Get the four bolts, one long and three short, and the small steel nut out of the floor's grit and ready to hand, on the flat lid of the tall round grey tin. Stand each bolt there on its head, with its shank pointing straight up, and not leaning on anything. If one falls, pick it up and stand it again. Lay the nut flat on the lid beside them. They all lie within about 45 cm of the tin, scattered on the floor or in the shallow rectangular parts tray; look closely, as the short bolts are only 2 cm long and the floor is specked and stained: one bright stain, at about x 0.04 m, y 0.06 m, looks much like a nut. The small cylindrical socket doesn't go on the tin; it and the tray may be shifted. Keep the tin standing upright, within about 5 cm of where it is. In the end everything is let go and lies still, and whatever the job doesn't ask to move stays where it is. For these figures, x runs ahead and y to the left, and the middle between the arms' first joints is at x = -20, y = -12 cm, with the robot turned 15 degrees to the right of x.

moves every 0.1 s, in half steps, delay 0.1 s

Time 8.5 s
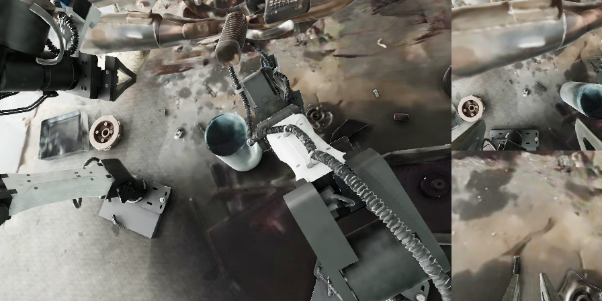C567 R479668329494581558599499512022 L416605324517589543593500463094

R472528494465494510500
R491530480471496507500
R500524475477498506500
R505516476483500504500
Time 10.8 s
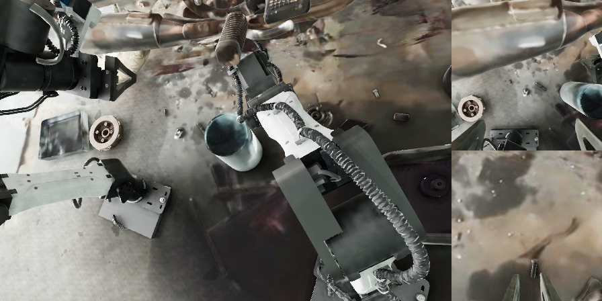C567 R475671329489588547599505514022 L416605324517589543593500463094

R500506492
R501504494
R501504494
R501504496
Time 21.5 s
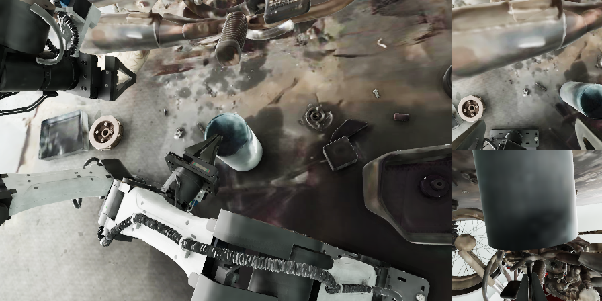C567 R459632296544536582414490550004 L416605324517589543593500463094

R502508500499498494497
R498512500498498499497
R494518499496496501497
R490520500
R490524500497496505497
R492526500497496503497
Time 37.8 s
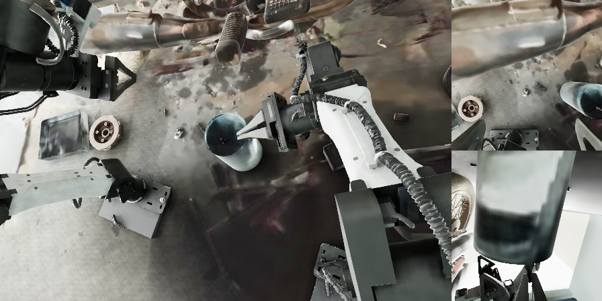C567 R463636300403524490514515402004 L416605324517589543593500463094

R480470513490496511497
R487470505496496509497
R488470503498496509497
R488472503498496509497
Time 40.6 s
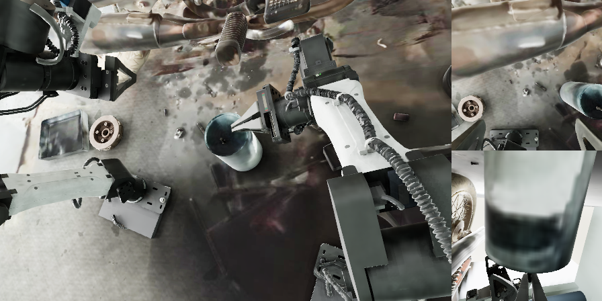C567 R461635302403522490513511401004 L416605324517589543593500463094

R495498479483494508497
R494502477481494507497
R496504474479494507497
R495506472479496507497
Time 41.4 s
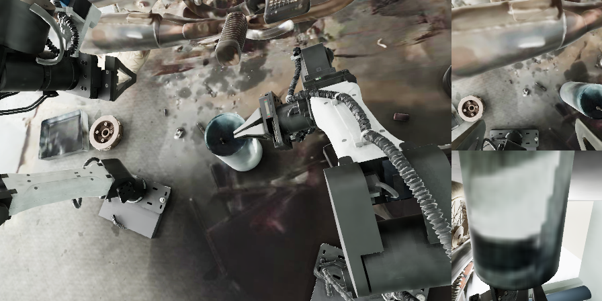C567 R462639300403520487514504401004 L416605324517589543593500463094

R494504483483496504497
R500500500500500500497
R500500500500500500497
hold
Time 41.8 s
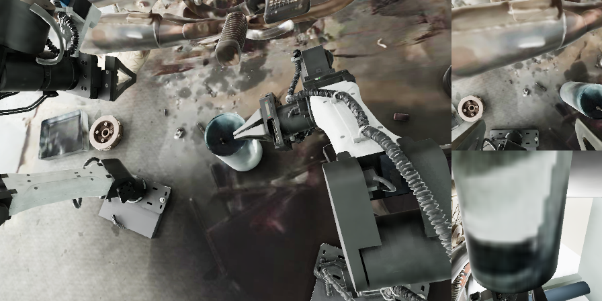C567 R461639299403518486514503401004 L416605324517589543593500463094

hold
R499500496
R499500496
R499500496
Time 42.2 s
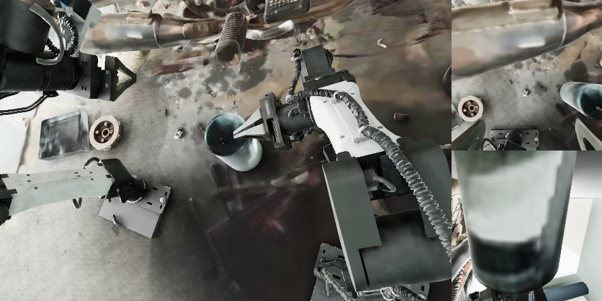C567 R461639300403518487514505401004 L416605324517589543593500463094

R499500496496500499519
R499500496496500499519
R499500496496500499514
hold
hold
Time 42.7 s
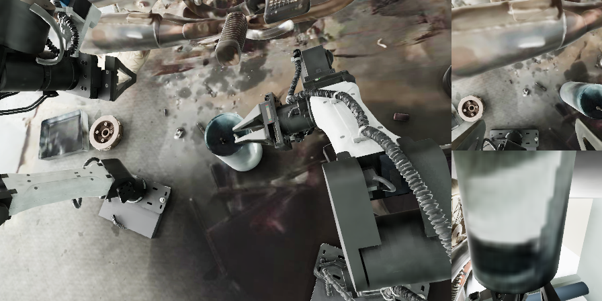C567 R461639300402518487514504401022 L416605324517589543593500463094

hold
R503492497
R510486498
R520472497500502500500
R530458497500504500500
R547452491509514502500
R561448479515522503500
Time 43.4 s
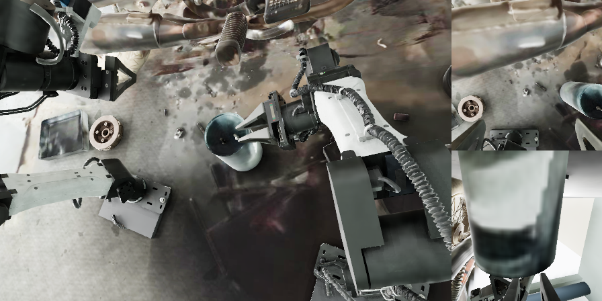C567 R464637300402518489512504401022 L416605324517589543593500463094

R574434474525532502500
R579422479531538501500
R574426490533538500500
R567438496531536501500
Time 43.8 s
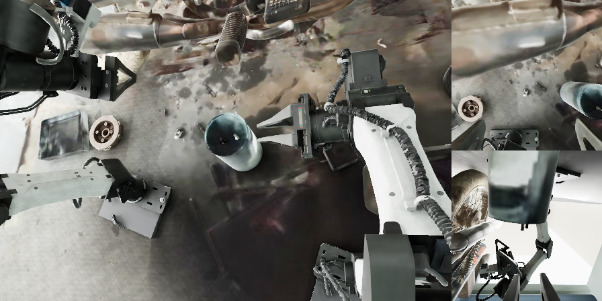C567 R477628297402517509494515401022 L416605324517589543593500463094

R552456496525530500500
R544462496521526501500
R533464498518518500500
R525466500516514500500
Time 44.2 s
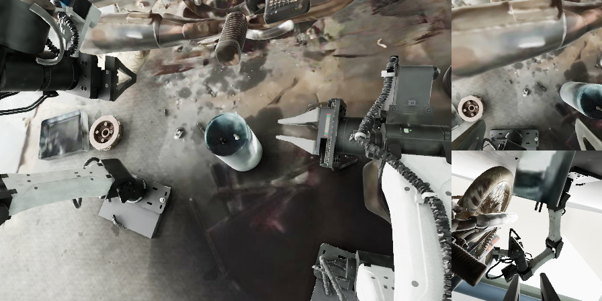C567 R487622296405516528477526406022 L416605324517589543593500463094

R515474501513508501500
R506482499510504500500
R501484498510500500500
R501484498510500500500
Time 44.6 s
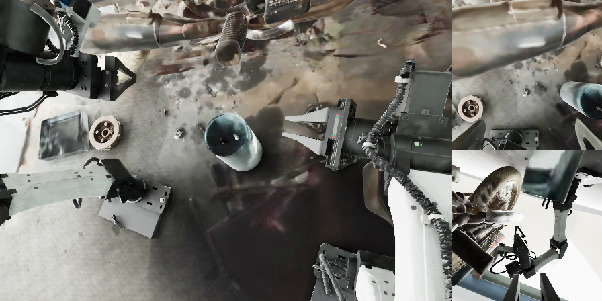C567 R489620296407515533472528408022 L416605324517589543593500463094

R501484498508500500500
R501486498508500500500
R501486498508500500500
R501486498508500500500
R501484498508500500500
R501486498508500500500
R500486498508498500500
R500486498508498500500
R500486498508498500500
R500486498508498500500
R500486498508498500500
R500486498508498500500
R500486498508498500500
R500486498508498500500
R500486498506498501500
R500486498
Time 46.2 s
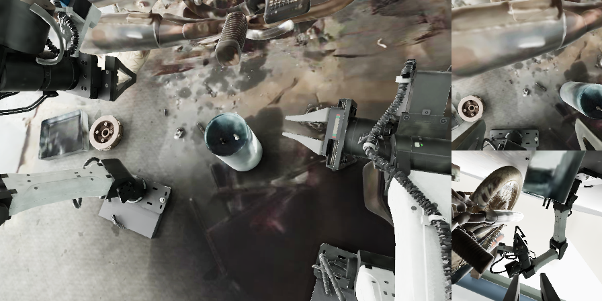C567 R489620296407515533473530409022 L416605324517589543593500463094

R500486498
R500486498
R500486498
R500486498
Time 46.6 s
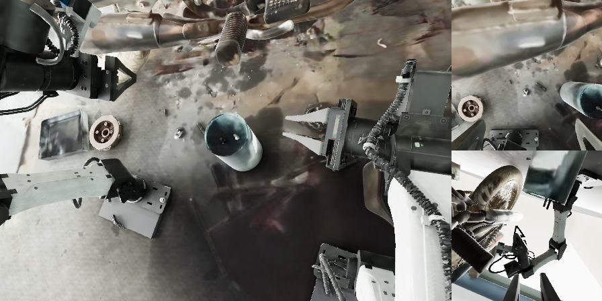C567 R489620296407515533473531409022 L416605324517589543593500463094

R500486498
R500486498 L496514491498498499460
R500486498 L491528481496494499460
R500486498 L486556466491490498460
R500486498 L483572457490484494478
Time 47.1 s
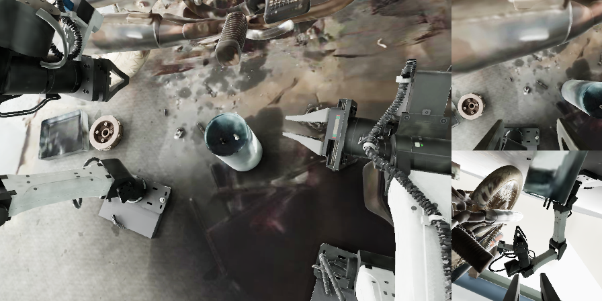C567 R489620296407515533473532409022 L415608323515590541593501464051

R500486498 L480596449490480492487
R500488498 L480612449491474488500
R500492498 L485626463491470488500
R500496498 L493632479491466488500
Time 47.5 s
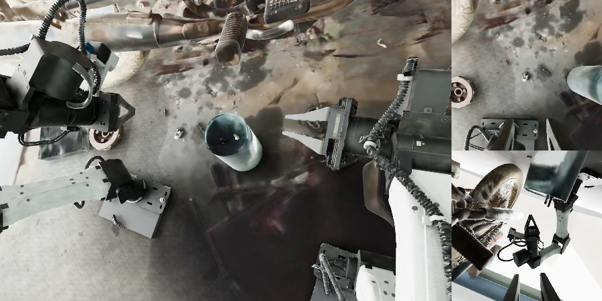C567 R489619296407514533473532409022 L410625313513593534595498470034

L502634493495466487500
L510636498499470486500
L518634508502472483500
L523632519506472482500
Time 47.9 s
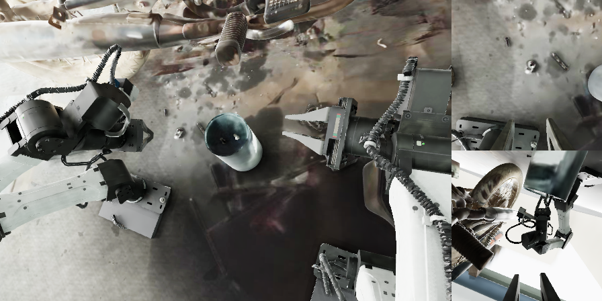C567 R489619296407514533473532409022 L407650308508595530599497483034

L536602549500470484500
L547572577495470487500
L551542593490474486500
L548534587488486486500
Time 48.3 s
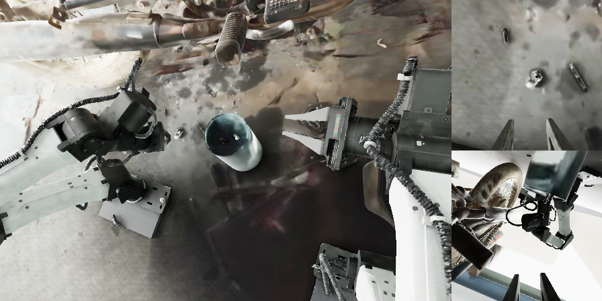C567 R489618296407514533473532409022 L408669316502597525600497504034

L543518568496496483500
L541506558502502481500
L532500538505506486500
L522496522502506491500
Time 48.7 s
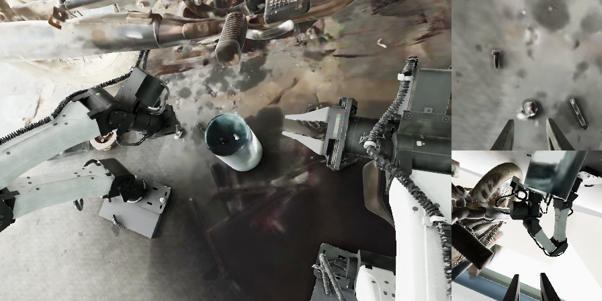C567 R489618296407514533473532409022 L411674323504598522599494509034

L517492512502506493500
L514492509501504494500
L512492507
L510492508
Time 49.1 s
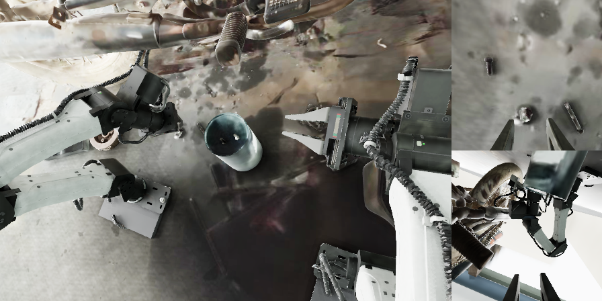C567 R489618296407514533473532409022 L412674324507597522599491507034

L510492508
L510492508
L510492508
L510492508
L510492508
L508494506
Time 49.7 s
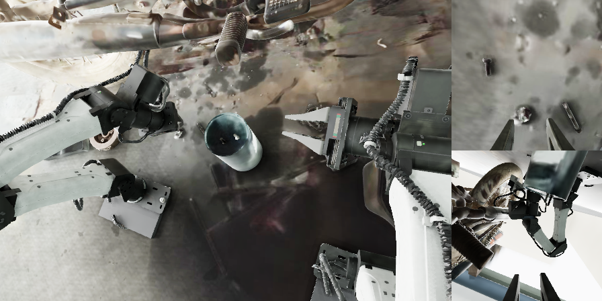C567 R489618296407514533473532409022 L412673324508597522599491507034

L505498503
hold
hold
hold
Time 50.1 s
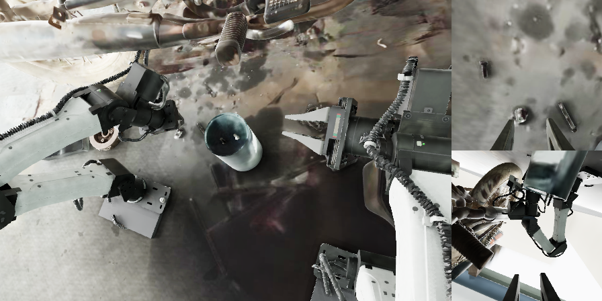C567 R489618296407514533473532409022 L413673325509597522599490506034

L500506500497500503500
L500512500493498506500
L500514500491496506500
L498514499493498506500
L497514495493498506500
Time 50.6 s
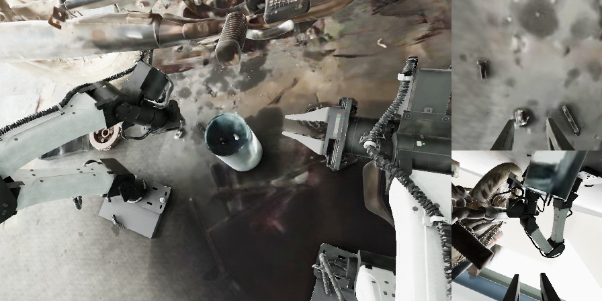C567 R489618296407514533473532409022 L413675325506598519600493507034

L494514493493498506500
L494516491491496506500
L494514493493498506500
L494514491493498506500
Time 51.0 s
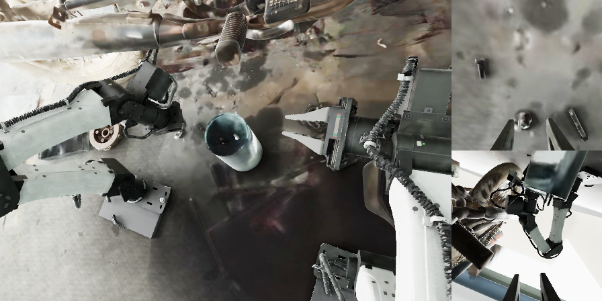C567 R489618296407514533473532409022 L412677324503599515600496507034

L494512493493498506500
L494512493493498506500
L494510493495496505500
L494508493495498503500
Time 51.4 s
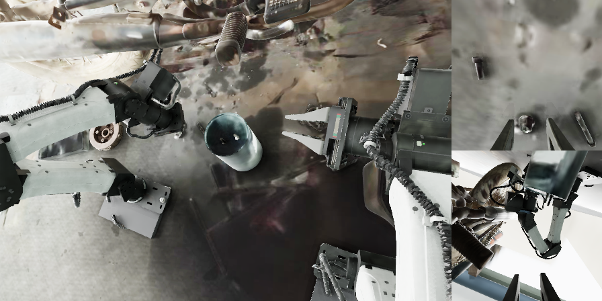C567 R489618296407514533473532409022 L412679323501599512600499507034

L494508491495498503500
L492510492493498506500
L492510492493498506500
L492510492493498506500
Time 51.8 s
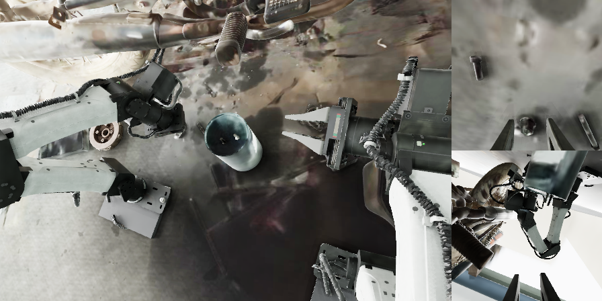C567 R489618296407514533473532409022 L412680323499599510600500507034

L494508493495498505500
L494508493495498505500
L494510493493498506500
L492512492491498506500
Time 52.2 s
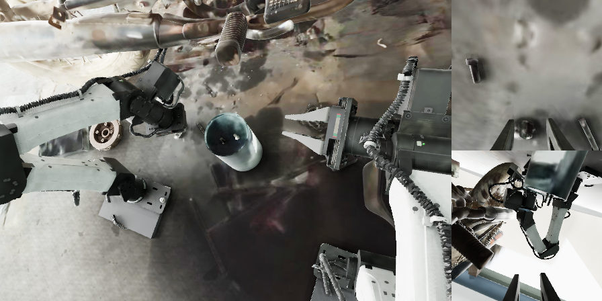C567 R489618296407514533473532409022 L412681324499600509600501507034

L500500500500500500500
L500500500
hold
L497500495
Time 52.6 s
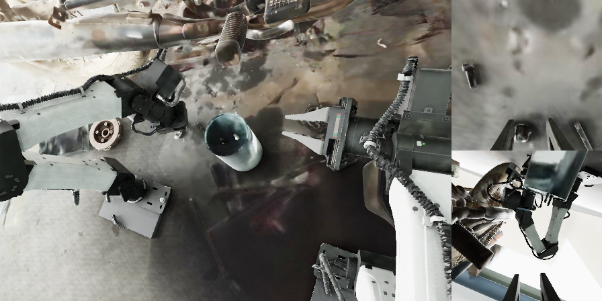C567 R489618296407514533473532409022 L413681325499600510600500507034

L494500493
L494500493
L494502493
L494502493
L494502493
L494492491
L491484490
L490482486501500498500
L487482480507500494500
L487486479507500494500
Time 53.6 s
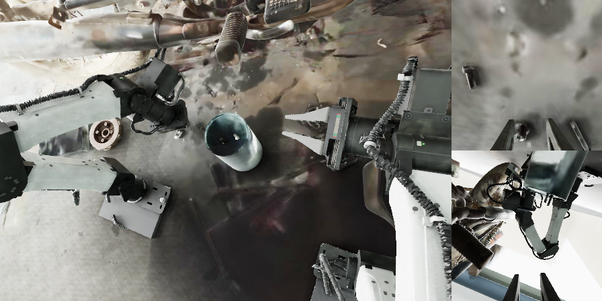C567 R489618296407514533473532409022 L414678326502599513600497507034

L481498474
L481510474495500505500
L482512476493500506500
L482512476493500506500
